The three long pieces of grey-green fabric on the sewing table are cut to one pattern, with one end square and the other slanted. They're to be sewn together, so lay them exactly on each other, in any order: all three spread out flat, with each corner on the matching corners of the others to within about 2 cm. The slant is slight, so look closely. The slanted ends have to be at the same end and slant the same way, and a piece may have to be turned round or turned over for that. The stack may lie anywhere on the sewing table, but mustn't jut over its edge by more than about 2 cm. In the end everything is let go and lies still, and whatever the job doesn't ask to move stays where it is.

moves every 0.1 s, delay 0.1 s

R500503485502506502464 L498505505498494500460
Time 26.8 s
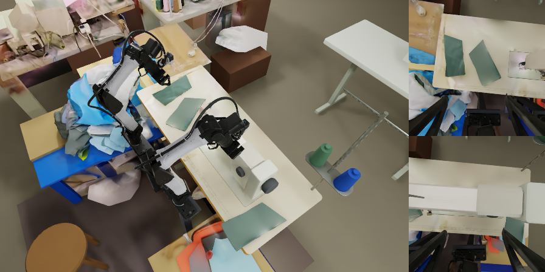C556 R532721388537588530560502420092 L449722492535589530564501423092

R501505470504511503464 L496510510496489499460
R499506466505513504484 L496513512495486499460
R496504466507512503500 L495514515494483498477
R495504465508512503500 L494514516494481498489
R495505468508511503500 L493513516495482498500
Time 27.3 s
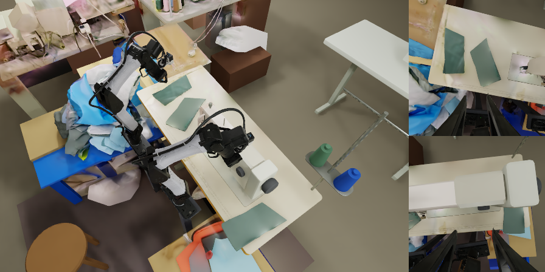C556 R533724372537589526541509409057 L448727495532590529574496433030

R496505469508511503500 L493513516495481498500
R496505468509511503500 L493513516495481498500
R497504471508510503500 L493513515495482498500
R498504471508510503500 L493514516494481498500
R500506469508510503500 L492514517494480498500
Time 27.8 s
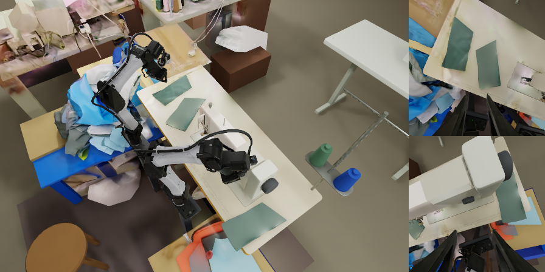C556 R532726357538589525519519404057 L446733500527592528586490451030

R501507470508510503500 L493513516495481499500
R502508470508510503500 L493514516495481499500
R501508468509512503500 L492514517495480499500
R502508471508511502500 L492514516495481499500
R503513473510512501500 L491515517494480498500
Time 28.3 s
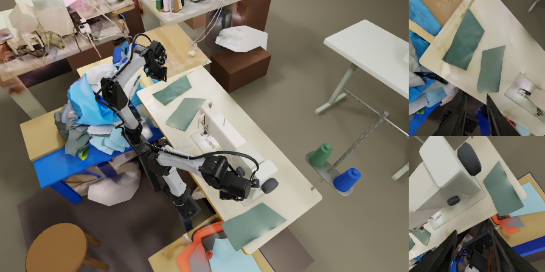C556 R532730341537590525496528404057 L444738506522594527595486472030

R503518474511514500500 L491517518494478498500
R504516482509510500500 L493513515495482499500
R504521486511512500500 L493514515494481499500
R506527486514515498500 L492515518494478498500
R504522490512513499500 L493511516496482498500
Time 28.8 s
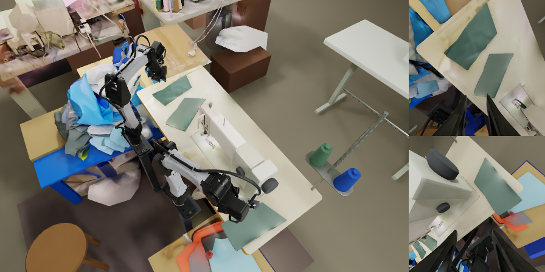C556 R533739330541587527479538410057 L442745512517596522599484496030

R503524493514514499500 L493511516496481498500
R505528491515516498500 L492512518496479498500
R503524494513514499500 L493510516497482499500
R504525494514515499500 L493511517496481499500
R505528491515517498500 L493511520496479498500
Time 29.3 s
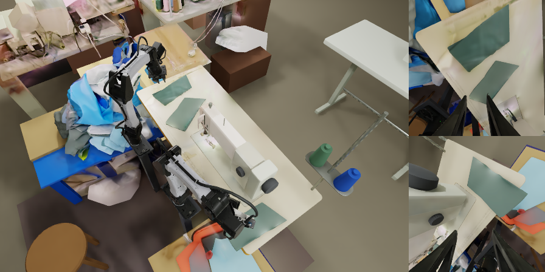C556 R534752325547583530462550422057 L440752517513598517596484521030

R503523493514514499500 L494507519497482498500
R503526493516515500500 L494506521498481498500
R505529490515517498500 L495505523498479497500
R503524494514515499500 L495503520499483498500
R502524496515515500500 L496505520498482498500
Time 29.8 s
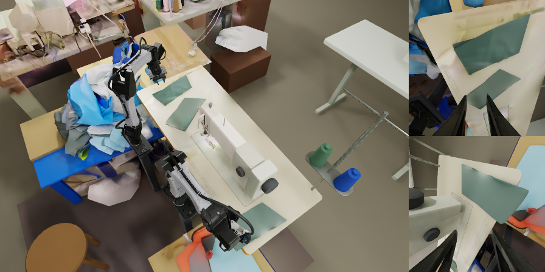C556 R534763321552579532448559438057 L437758522509599512590487542030

R504521493513514498500 L496504520499483497500
R503524493514514499500 L496504520499483497500
R502516497512510499500 L497501515500487498500
R502512498510509499500 L499499515501489498500
R503510497508509498500 L499498515501490498500
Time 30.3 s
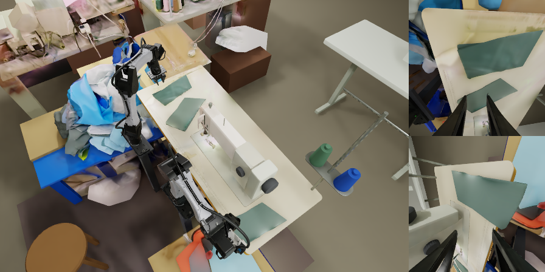C556 R535771317557575532441565453057 L436761525508599509582489556030

R502512497509508499500 L499500515500490497500
R501511499509507499500 L499500514500491497500
R502509498507506499500 L499499512501492498500
R502508499506506498500 L500498512501492498500
R501508498506506498500 L500498512501493498500
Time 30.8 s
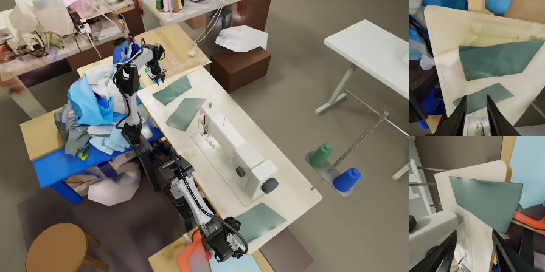C556 R536775315560573532438568461057 L435763528507599507576490564030

R500508499507506499500 L499498512501493498500
R501506499506505499500 L499497511501494498500
R501503500505503499500 L500496510502495498500
R501502501504502498500 L501495508502497498500
R501501501503501498500 L501495508502498498500
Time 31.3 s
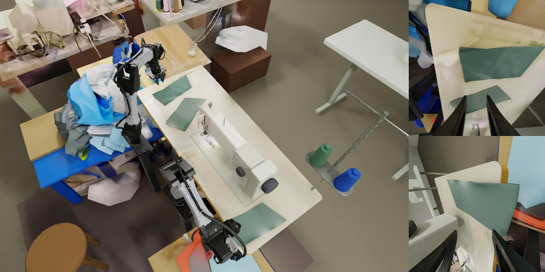C556 R536778315561573532436569467057 L434764529507600506573490567030

R501500501503501498500 L501495508502498498500
R501500501503501498500 L501495508502498498500
R501500501502501498500 L501496505
L501498503
L501499502
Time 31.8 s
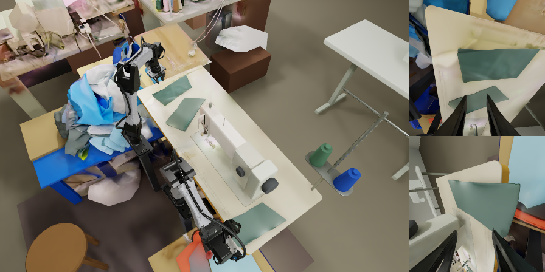C556 R536778315562571533436570468057 L434763530508599508572489568030

hold
hold
hold
hold
R488504493504500494500
R477508486507500487500
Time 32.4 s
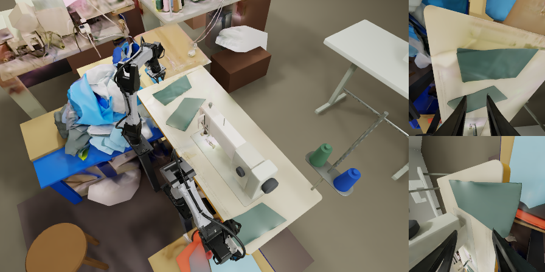C556 R535778314564569533437572471057 L435763531509599508572488569030

R471512484509498481500
R474511487507495477500
R483513489503494473500
R492516485498495470500
R503520489496496471500
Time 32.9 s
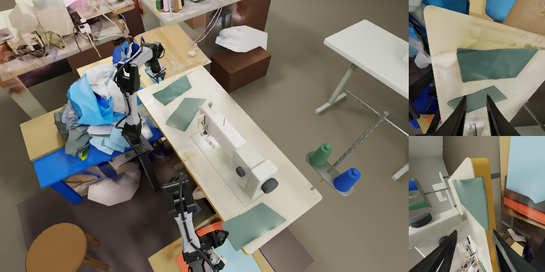C556 R523788309578545543453588493057 L435763531509599508572488569030

R510520493495497474500
R512512496494497480500
R516503497493499486500
R519497499492499491500
R519495503496499495500
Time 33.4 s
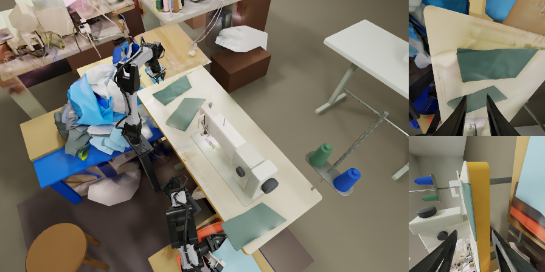C556 R526796308586529542474596488057 L435763531509599508572488569030

R516493509
R512492505
R511490503
R511491503
R512491504
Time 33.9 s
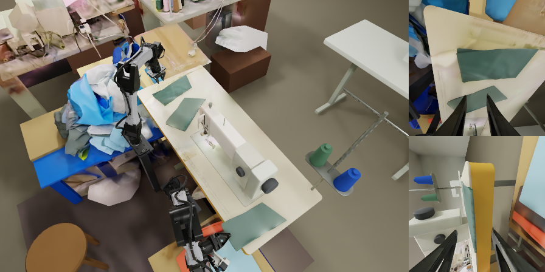C556 R530796310586527543474596490057 L435763531509599508572488569030

R512491505
R511491505
R508491503
R506491502
R505491501
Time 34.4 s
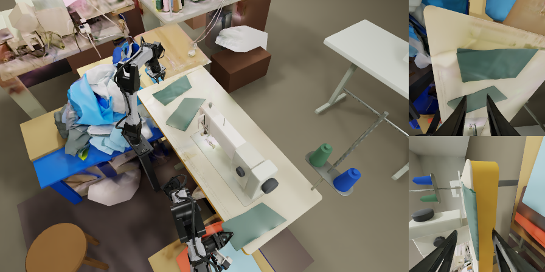C556 R532796312586527543473596492057 L435763531509599508572488569030

R505491501497499499500
R505492500497498498500
R504492501497498498500
R503494499497499498500
R503495497497499498500
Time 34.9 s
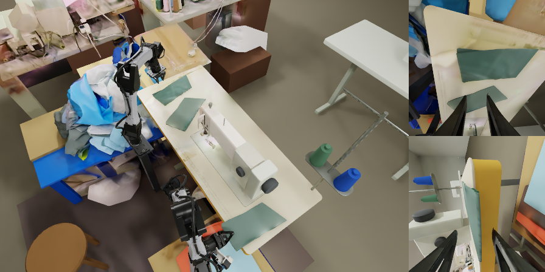C556 R533795312586527544474596491057 L435763531509599508572488569030

R502497498
R501499499
hold
hold
hold
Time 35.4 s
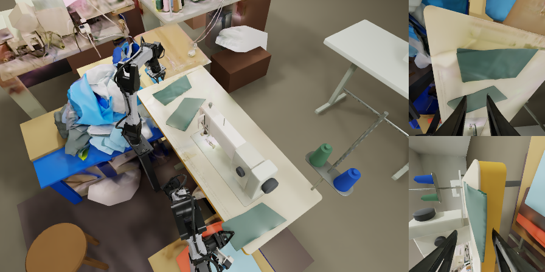C556 R533794312586527544475596489057 L435763531509599508572488569030

hold
hold
hold
R500501500500500501460
R500501500500500501460
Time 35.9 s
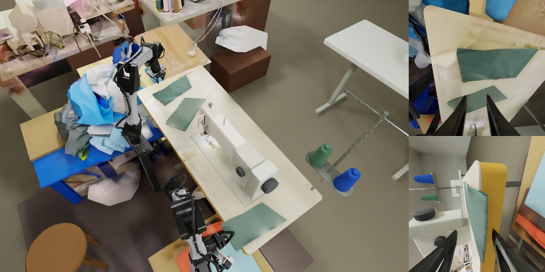C556 R533794312586527544476596489035 L435763531509599508572488569030

R500501500500500501465
R500501500500500501482
hold
R498507501499499504500
R498506501499499504500
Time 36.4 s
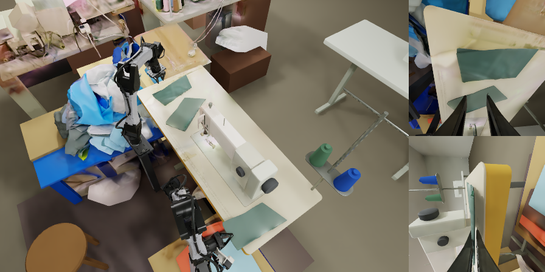C556 R534792312587524543478597491003 L435763531509599508572488569030

R498506501499499503500
R498506501499499503498
R498505501499499503498
R498505501499499503498
R498505501499499503498
R498505501
R498505501
R498505501
R498505501
R498484501495499510498
R498464501492499517498
R501446503490500521498
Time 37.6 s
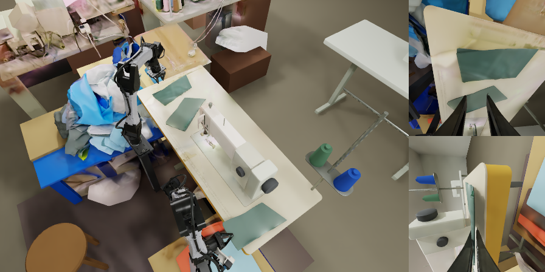C556 R533789311583537543468593481003 L435763531509599508572488569030

R506437506494502519498
R515434509497503516498
R521431508498504513498
R525430511499505511498
R526429513500505510498
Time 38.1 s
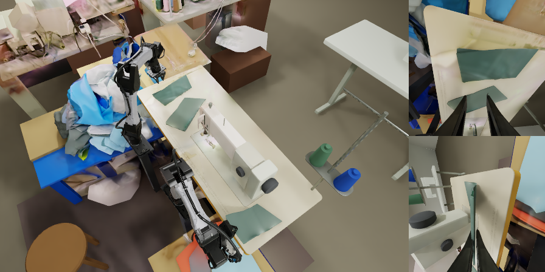C556 R538764314567566535443575467003 L435763531509599508572488569030

R523429517501506508498
R520428519501507507498
R515428523502508505498
R513427526502509503498
R511428529503510502498
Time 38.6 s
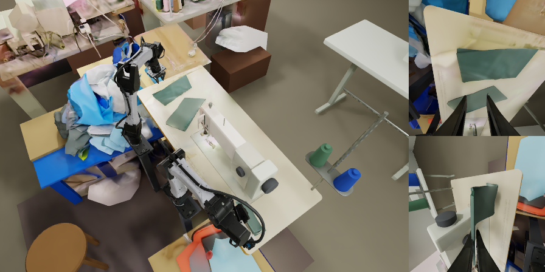C556 R544737320556579525429562466003 L435763531509599508572488569030

R510428530503510502498
R507450522505508500498
R507476512507505499498
R505497508510502500498
R505499510510499499498
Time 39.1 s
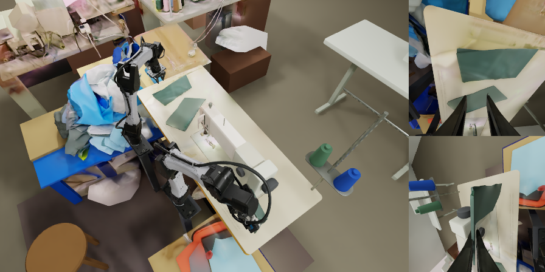C556 R545720325556582514423557471003 L435763531509599508572488569030

R505496512509497498498
R505496512508497497498
R506495512508497496498
R506495511507496496498
R505495510506497496498
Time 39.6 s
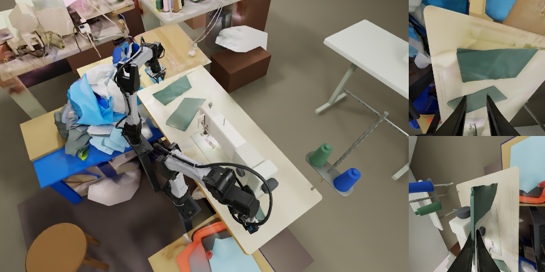C556 R546720326556581518423558474003 L435763531509599508572488569030

R503496507504497497498
R501497505502498498498
R501498503
hold
hold
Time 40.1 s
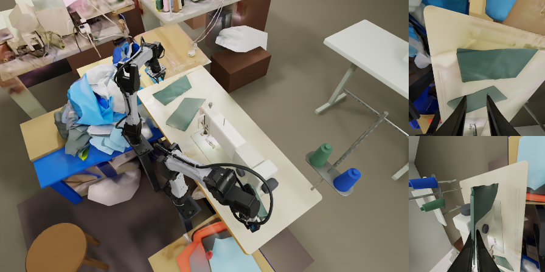C556 R547719328557579522425561474003 L435763531509599508572488569030

hold
hold
hold
hold
hold
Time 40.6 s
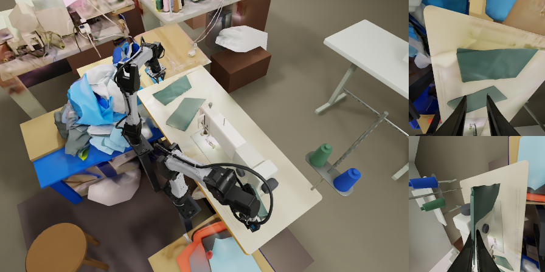C556 R547719328557579522425561474003 L435763531509599508572488569030

R490500511499500502498
R482500524498499503498
R474500533498499503498
R477501524498501503498
R477504523499502505498
R476509525499503507498
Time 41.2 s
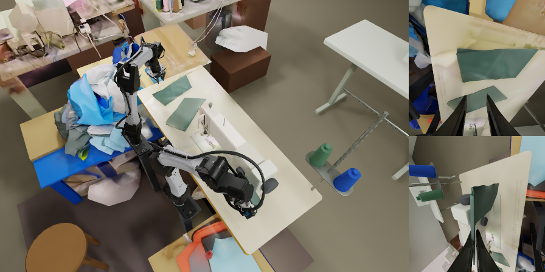C556 R541717339556580523427560469003 L435763531509599508572488569030

R472510530499502507498
R478506520499504505498
R478506519499504505498
R477509523499504507498
R472510529499503508498
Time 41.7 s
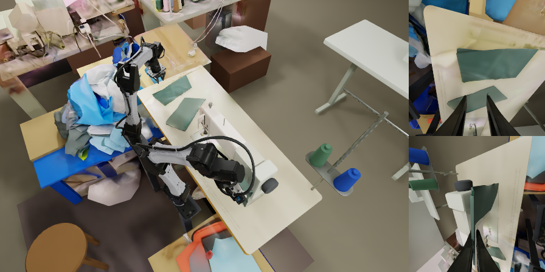C556 R532717352551583524425556465003 L435763531509599508572488569030

R479508518499505506498
R479508516499504505498
R478510520498502506498
R474510527498499506498
R481508516498502505498
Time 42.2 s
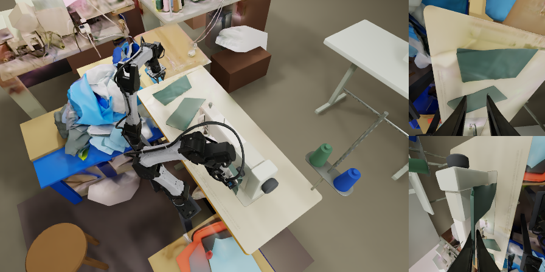C556 R522717366546584528427554458003 L435763531509599508572488569030

R482509514498502504498
R481510518497499504498
R476509525498496504498
R483508514498501503498
R484509513497502503498
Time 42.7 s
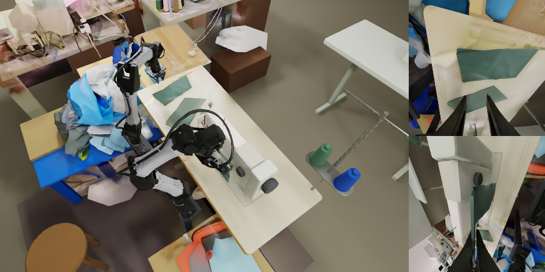C556 R513717378541585534432553450003 L435763531509599508572488569030

R482509517497500503498
R479509523497497502498
R487509512497502502498
R488508512497503501498
R485508516497501499498
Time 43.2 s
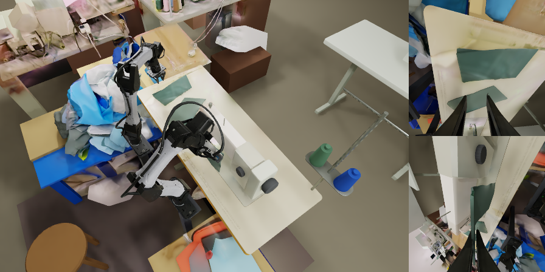C556 R504717389535586538438551440003 L435763531509599508572488569030

R481507523498498499498
R491508514498502499498
R493507516499503498498
R490506522500501496498
R485507529500498496498
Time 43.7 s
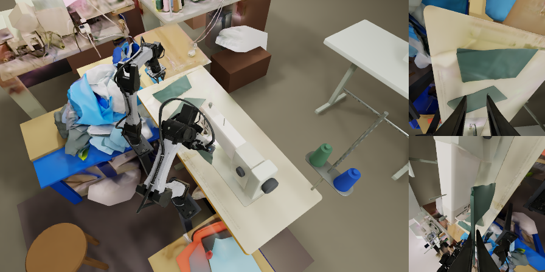C556 R493717399529584545448554434003 L435763531509599508572488569030

R494508520499502497498
R496508521500503496498
R493507526502501495498
R488505532504499494498
R495507522501502495498
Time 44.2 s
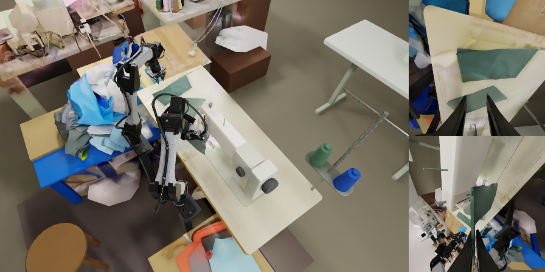C556 R485717412526582552456558431003 L435763531509599508572488569030

R496508522501502494498
R494507527503501493498
R490507534505499493498
R496509523502501494498
R496509523501501493498
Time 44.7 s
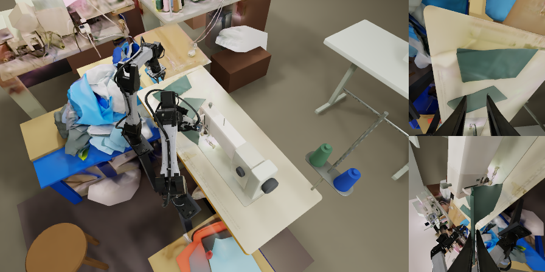C556 R478717424525577559463564433003 L435763531509599508572488569030

R493507528503499493498
R489507535504498493498
R496509523502499493498
R500511525501500492498
R502510531503500492498
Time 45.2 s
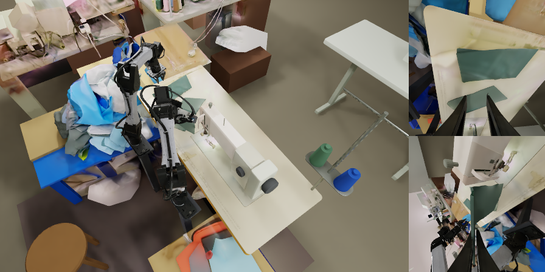C556 R472717436523571567469570436003 L435763531509599508572488569030

R501512539503500491498
R503513526500500492498
R508514526499502492498
R512511531502503492498
R515511540503504492498
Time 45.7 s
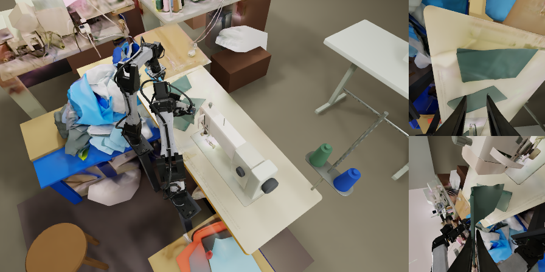C556 R470719452524565572473576441003 L435763531509599508572488569030

R515511527501504493498
R518509527501505493498
R519502533504506493498
R520503541505506493498
R519504529503505494498
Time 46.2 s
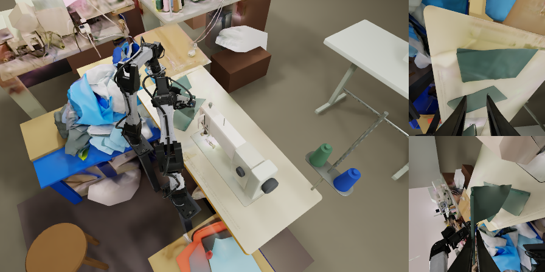C556 R471722467526560575476580445003 L435763531509599508572488569030

R520504528503505494498
R520500533505506494498
R521501541505506494498
R519505528502506494498
R520504528503506494498
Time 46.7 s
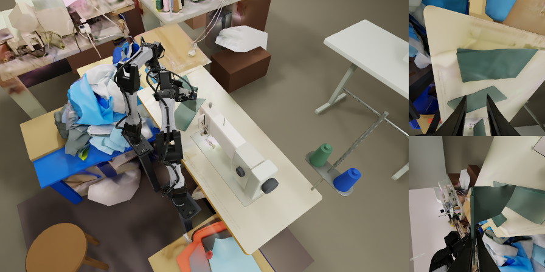C556 R473725481529556578478583449003 L435763531509599508572488569030

R521500533505506494498
R522500541506506494498
R521505528503506494498
R520506528503506494498
R521502533504506494498
